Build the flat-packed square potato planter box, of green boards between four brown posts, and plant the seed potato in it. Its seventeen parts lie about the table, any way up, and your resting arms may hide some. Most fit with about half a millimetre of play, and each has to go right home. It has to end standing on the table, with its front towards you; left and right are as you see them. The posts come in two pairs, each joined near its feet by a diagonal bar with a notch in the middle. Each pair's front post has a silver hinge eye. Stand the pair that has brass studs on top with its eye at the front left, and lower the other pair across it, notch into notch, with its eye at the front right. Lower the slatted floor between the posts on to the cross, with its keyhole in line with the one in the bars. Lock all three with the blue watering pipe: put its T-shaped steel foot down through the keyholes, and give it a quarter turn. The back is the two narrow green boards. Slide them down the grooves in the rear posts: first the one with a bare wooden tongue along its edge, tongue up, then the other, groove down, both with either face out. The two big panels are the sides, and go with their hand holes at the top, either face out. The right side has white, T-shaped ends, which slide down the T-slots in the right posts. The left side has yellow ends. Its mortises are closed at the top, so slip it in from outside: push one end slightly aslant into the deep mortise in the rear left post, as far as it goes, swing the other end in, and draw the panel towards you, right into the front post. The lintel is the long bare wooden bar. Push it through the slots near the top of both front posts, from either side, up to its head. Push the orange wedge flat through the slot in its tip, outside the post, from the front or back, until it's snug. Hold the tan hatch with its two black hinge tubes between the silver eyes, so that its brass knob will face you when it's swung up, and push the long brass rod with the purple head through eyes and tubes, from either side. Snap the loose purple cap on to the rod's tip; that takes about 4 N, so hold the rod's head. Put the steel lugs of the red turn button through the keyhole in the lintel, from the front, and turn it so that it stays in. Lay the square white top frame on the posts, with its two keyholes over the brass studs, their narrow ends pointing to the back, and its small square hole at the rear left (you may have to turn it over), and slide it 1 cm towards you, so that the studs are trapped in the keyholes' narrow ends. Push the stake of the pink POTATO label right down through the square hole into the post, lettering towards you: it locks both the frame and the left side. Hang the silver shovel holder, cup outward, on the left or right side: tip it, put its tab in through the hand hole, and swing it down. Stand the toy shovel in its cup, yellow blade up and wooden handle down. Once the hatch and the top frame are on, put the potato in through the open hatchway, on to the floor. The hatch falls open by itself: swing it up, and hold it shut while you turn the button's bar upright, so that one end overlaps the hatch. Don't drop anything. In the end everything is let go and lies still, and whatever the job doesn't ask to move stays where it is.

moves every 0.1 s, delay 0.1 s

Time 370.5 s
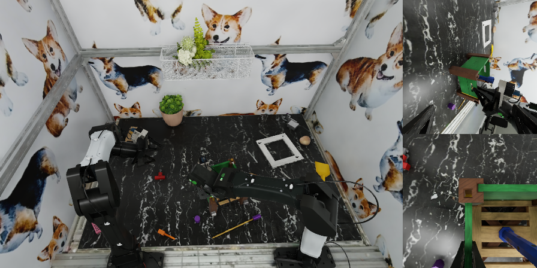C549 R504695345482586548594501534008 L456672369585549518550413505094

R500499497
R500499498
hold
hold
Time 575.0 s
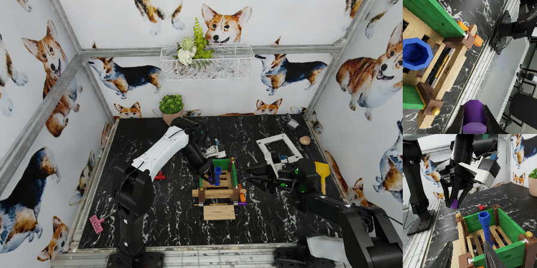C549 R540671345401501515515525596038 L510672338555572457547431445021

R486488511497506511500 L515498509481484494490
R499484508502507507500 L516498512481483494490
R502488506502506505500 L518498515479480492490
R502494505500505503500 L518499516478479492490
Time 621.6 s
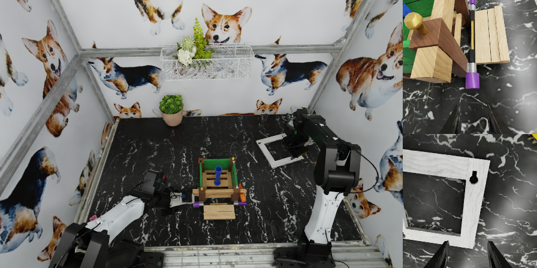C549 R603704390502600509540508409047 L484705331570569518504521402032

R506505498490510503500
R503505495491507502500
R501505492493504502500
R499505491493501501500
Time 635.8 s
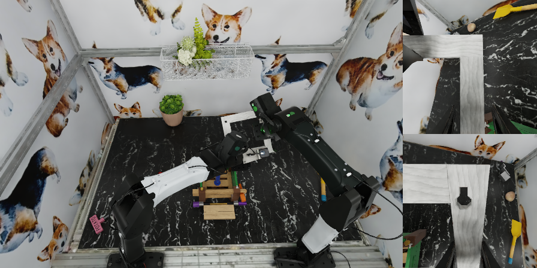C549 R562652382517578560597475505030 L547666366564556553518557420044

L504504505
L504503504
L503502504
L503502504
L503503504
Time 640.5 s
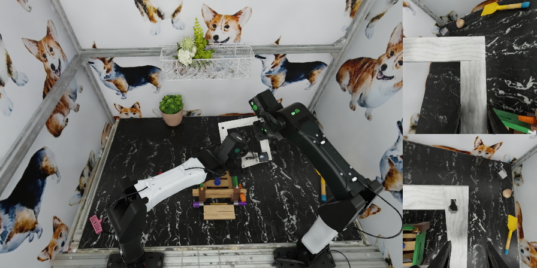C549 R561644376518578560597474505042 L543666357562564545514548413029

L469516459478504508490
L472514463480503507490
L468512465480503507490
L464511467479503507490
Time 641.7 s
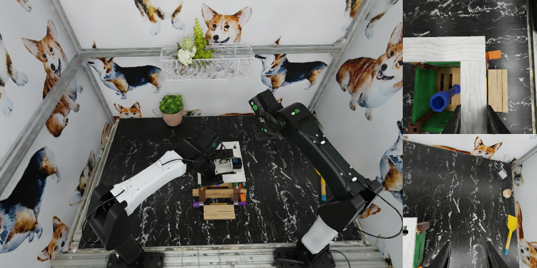C549 R561644376518578560596474505042 L518673342551585508505507400029

L499512491493504502490
L501513490494504501490
L501515490494503501490
L502516491494503501490
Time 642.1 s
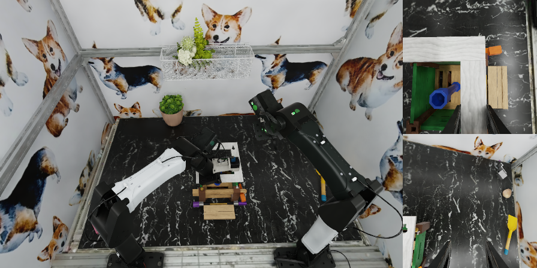C549 R561644376518578560596474505042 L517675343550586506503505400029

L503515492495502500490
L503513493496502499490
L503511493495502500490
L503506493496502500490
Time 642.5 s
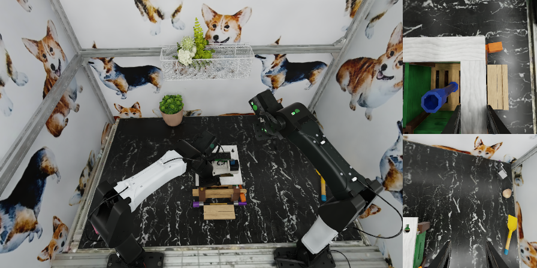C549 R561644376518578560596474505042 L516678342550587505503504400030

L504503494496502499490
L504503494496502499490
L503503493496502499490
L502504494496502500490
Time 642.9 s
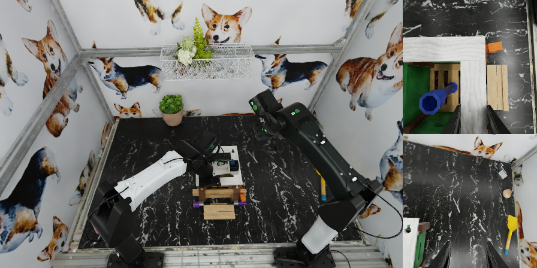C549 R561644376518578560596474505042 L517679342550586504502503400030

L501504495497502501490
L501503496
L500501497
L500499497
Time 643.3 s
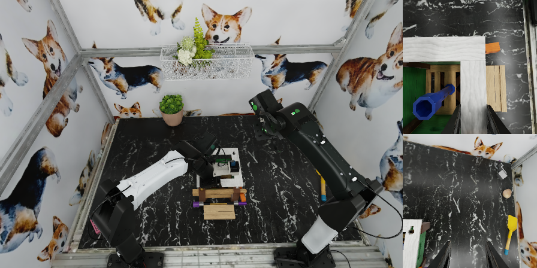C549 R561644376518578560597474505042 L517680341550586501501501400030

L500498499
L500497500
L500497500
L501497501
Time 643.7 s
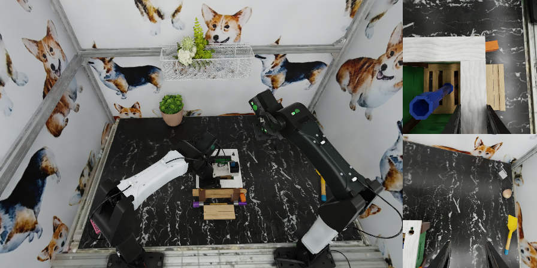C549 R561644376518578560597474505042 L517680341550587500501500400030

L500498501
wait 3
L501503500
L501507500500499499490
L502509500
L501512500
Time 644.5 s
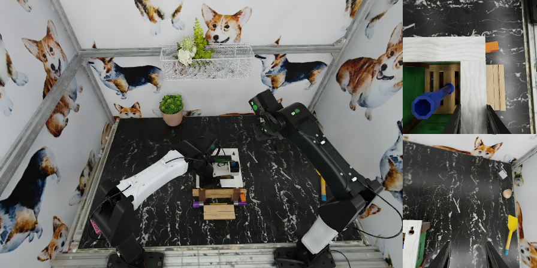C549 R561644376518578560597474505042 L517680341550587501501500400030

L501514499
L502514499
L502512499
L502509500
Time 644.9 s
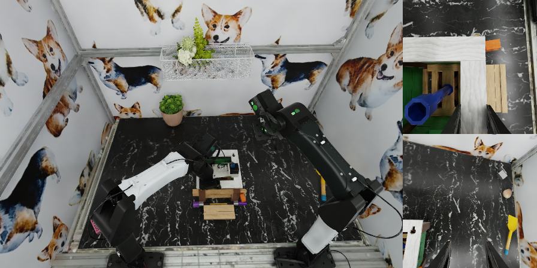C549 R561644376518578560597474505042 L517683341550587501501500400030

L501507500
L501507499
L500507499
L500507498
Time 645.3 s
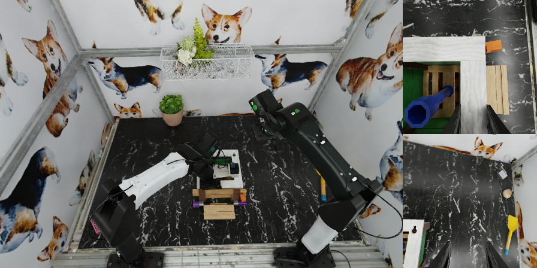C549 R561644376518578560597474505042 L517683341551586501501501400030

L500505498
L501502499
L501500500
hold
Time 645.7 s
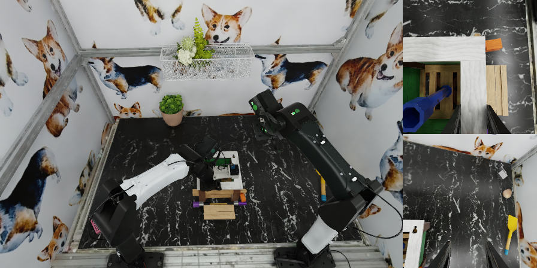C549 R561644376518578560597474505042 L517685341550586501502500400030

hold
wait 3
L499503500
L499505500
L499508500
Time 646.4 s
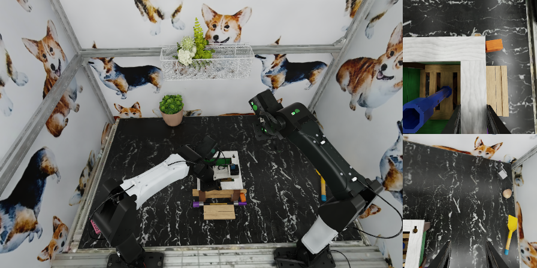C549 R561644376518578560597474505042 L517685340550586501502500400030

L500508500
L501506501
L500507500
L500507500
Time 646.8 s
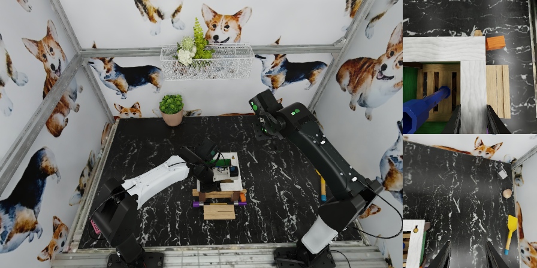C549 R561644376518578560597474505042 L517687340550586501502500400030

L500510500
L500508500
L500505500
L500503500
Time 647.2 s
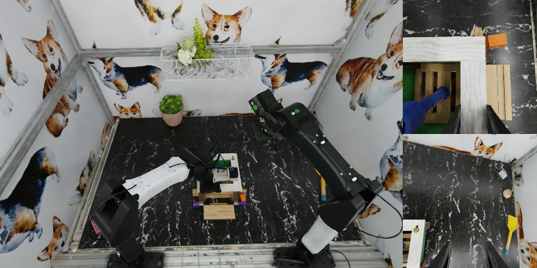C549 R561644376518578560597474505042 L517689340551586501502500400030

L500503500
L500503500
L500503500
L500503500
L500503500
L500503500
L500503500
L500503500
L500503500
L500503500
L500503500
L500501499
L500500497500500499490
L500500495
L500500493
L500500491
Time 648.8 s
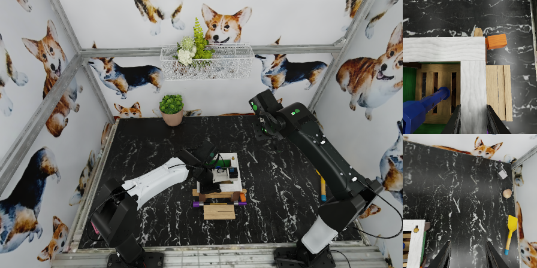C549 R561644376518578560597474505042 L517689340552586502502501400030

L500501489
L500501489
L499501490
L499501491497500502490
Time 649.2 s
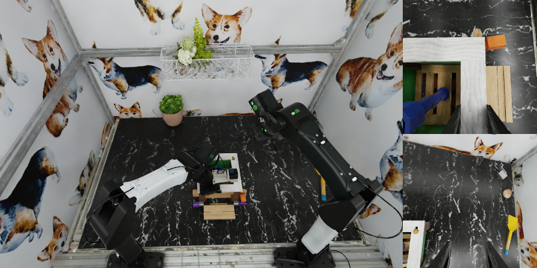C549 R561644376518578560597474505042 L518689340552585504502503400030

L499501492497500502490
L499501492497500501490
L499501492497500501490
L499501492497500501490
L498501492497500501490
L498501493497500501490
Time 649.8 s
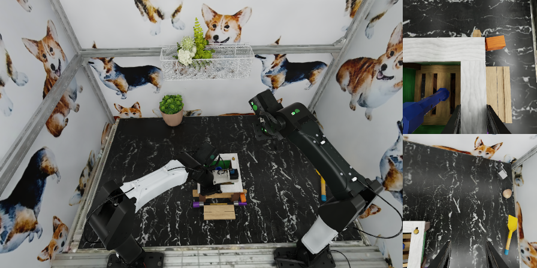C549 R561644376518578560597474505042 L518689339552585504503503400030

L497501494
L497501494
L497500495
L498500495
L498500496
L498500496
L498500496
L498500497
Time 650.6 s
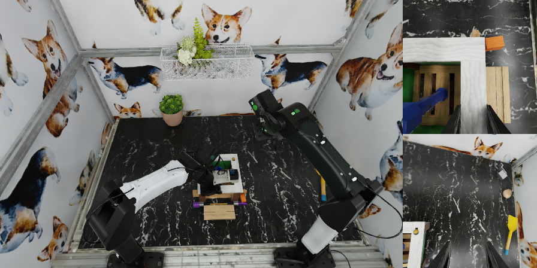C549 R561644376518578560597474505042 L518689339552585503504502400030

L499500498
hold
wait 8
L500500502501501500514
L500500502501501500511
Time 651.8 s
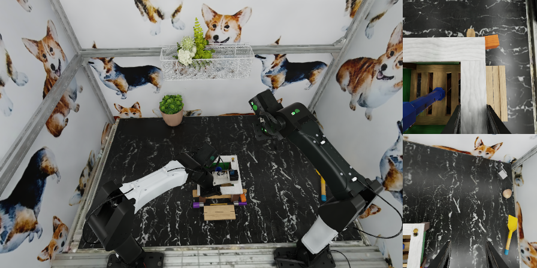C549 R561644376518578560597474505042 L518689337552585502503500400030

L500500502501501500510
L503498505
L503498506
L503498506
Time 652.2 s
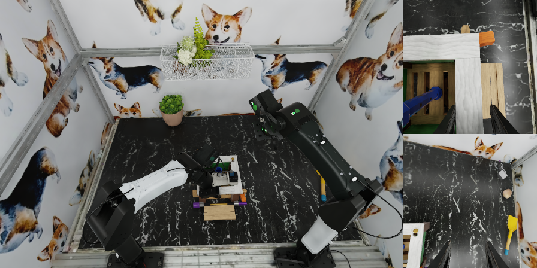C549 R561644376518578560597474505042 L517689336551586500501499400041

L502498505
L502498505
L502498505
L502498505
L502498505
L503498504
L503498504
L502499503
L501499503
L501500502
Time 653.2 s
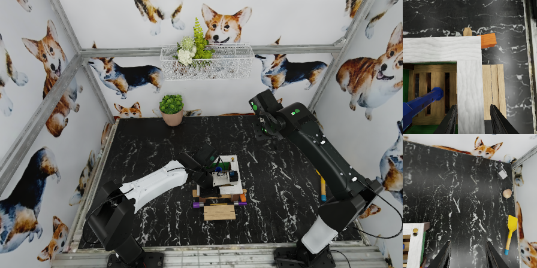C549 R561644376518578560597474505042 L517689337552586500502500400041

L500500502
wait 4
L492489500
L484477501500499501500
L474471503498495502500
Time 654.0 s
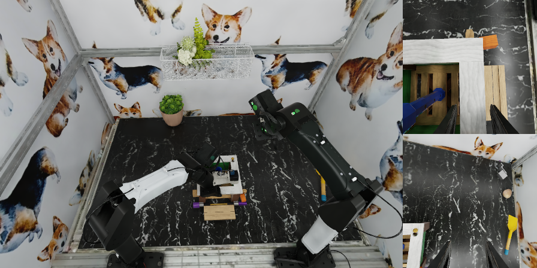C549 R561644376518578560597474505042 L518688337552586501502500400041

L464469506497490502500
L459478508494484503500
L459488508492479504500
L461497509490476505500
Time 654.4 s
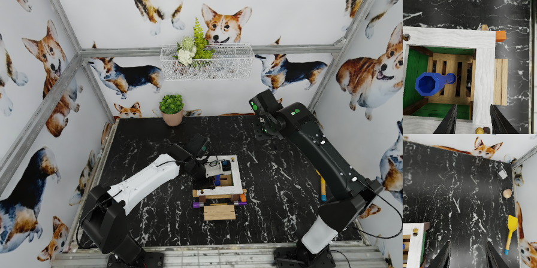C549 R561644376518578560597474505042 L509681342550586505513499401041

L462500509490474505500
L462500509490474505500
L462499509491473504500
L461500508491473504500
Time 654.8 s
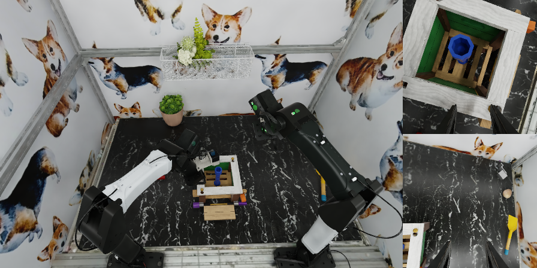C549 R561644376518578560597474505042 L499682347544589509537491408041

L461500507491472504500
L461501505491472503495
L462502504491472503495
L462503502492472503500
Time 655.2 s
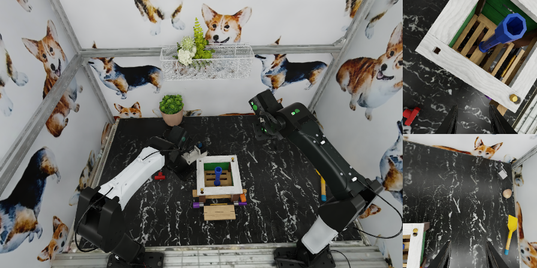C549 R561644376518578560597474505042 L489682352539591514561486422037

L462505500491472504500
L461507498491472504500
L461508498491472503500
L460509496491472503500
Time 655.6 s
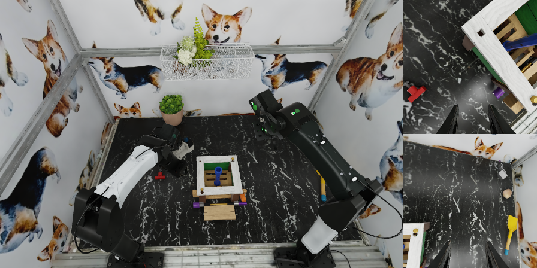C549 R561644376518578560597474505042 L479683356532593518580483443036

L461508495491472503500
L462508494492472503500
L463508493492471503500
L463509491492471503500
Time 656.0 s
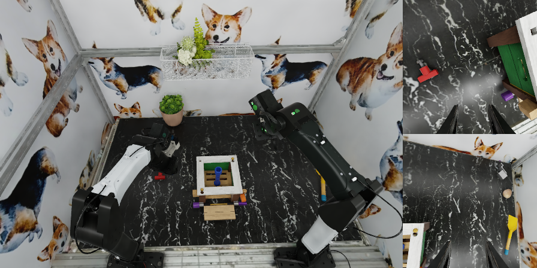C549 R561644376518578560597474505042 L469685358525595520593482468036

L463508491492471503500
L473506490494479502500
L475506489494481502500
L477506488495482502500
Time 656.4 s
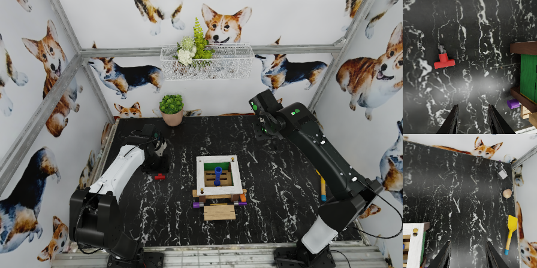C549 R561644376518578560597474505042 L460688359519596520598482493036

L476506488495482502500
L481504488496486502500
L484503489496488502500
L486503488497489502500
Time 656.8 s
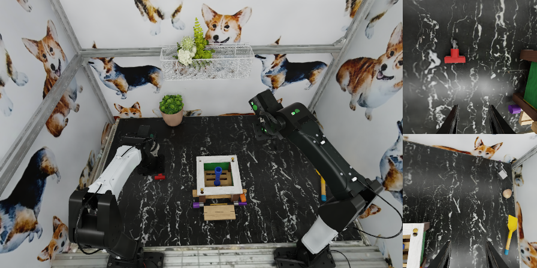C549 R561644376518578560597474505042 L456689359516597520598483508036

L484504488496489502500
L484504488496489502500
L484503489497490502500
L484504488497490502500
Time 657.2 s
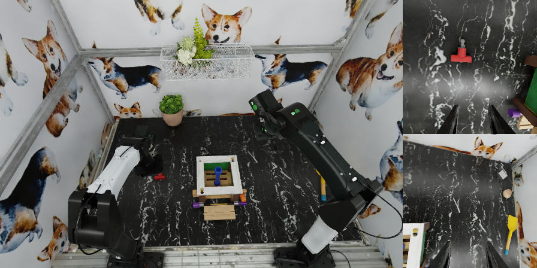C549 R561644376518578560597474505042 L453690359513597520597483517036

L487504488497492502500
L490502489497494501500
L493501490498496501500
L494501490498497501500
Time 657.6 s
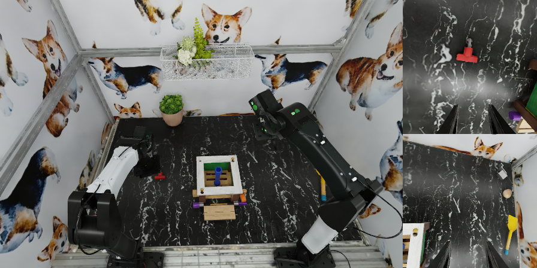C549 R561644376518578560597474505042 L451690358512597519596484523036

L494501490498498501500
L494501490
L495500490
L496500492
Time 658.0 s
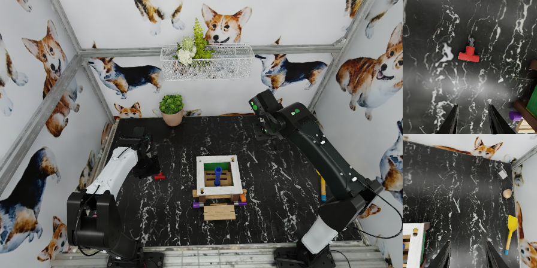C549 R561644376518578560597474505042 L450690357511598519596484525036

L498501495
L499501497
hold
hold
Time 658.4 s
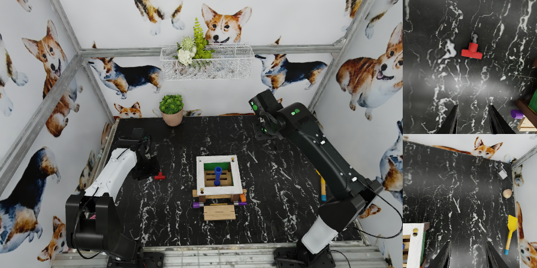C549 R561644376518578560597474505042 L449690356510598518596485525036

L491503499499492501500
L482506498498484501500
L474508496497477502495
L471508496497474502495
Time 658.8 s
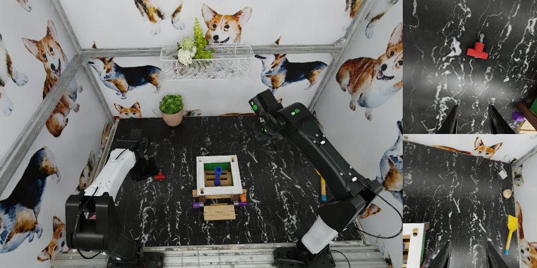C549 R561644376518578560597474505042 L446692355508598516593486534035

L472507496498473502500
L473507495498472502500
L474507495498472503500
L474507495499472503500
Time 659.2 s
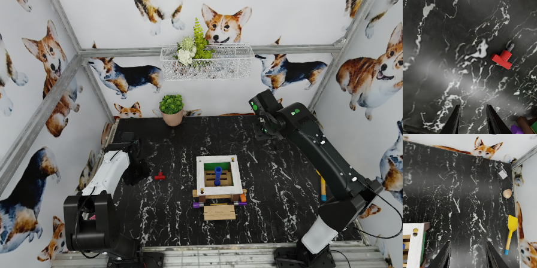C549 R561644376518578560597474505042 L437695352502599513581491558031

L474507494499472503500
L473508493499472503500
L473507492500472503500
L474507491500472504500
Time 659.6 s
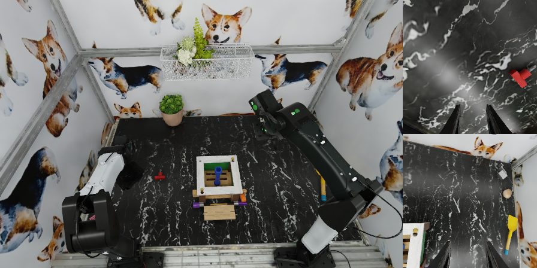C549 R561644376518578560597474505042 L429697349497599509561495579031

L475507490500472504500
L475506490499472504500
L475506489499471504500
L476506488499471505500
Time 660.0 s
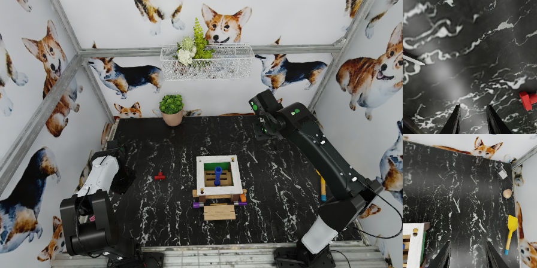C549 R561644376518578560597474505042 L421700345492599506537497593031

L477507485499472505500
L477507484499472505500
L477506484499472505500
L477506484499472506500
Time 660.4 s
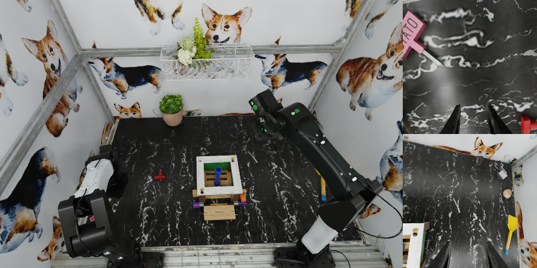C549 R561644376518578560597474505042 L414702340487599501510500600031

L478505483499472506500
L479506481499472506500
L479505480499471506500
L480504480499472506500
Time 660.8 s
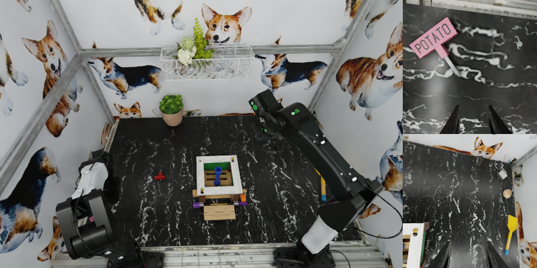C549 R561644376518578560597474505042 L408704334484599495481502598031

L486502487499480505500
L488502487499482505500
L489502487499483505500
L488502485499483505500
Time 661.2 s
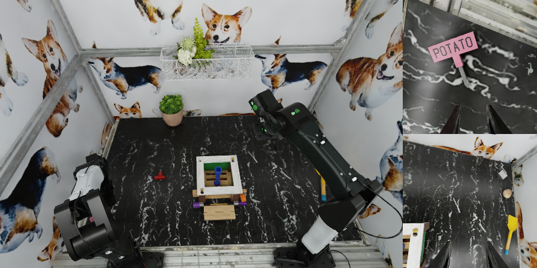C549 R561644376518578560597474505042 L404705329482598491460502592031

L491501489499487504500
L493500492499489504500
L493501492499491503500
L493501491498490503500
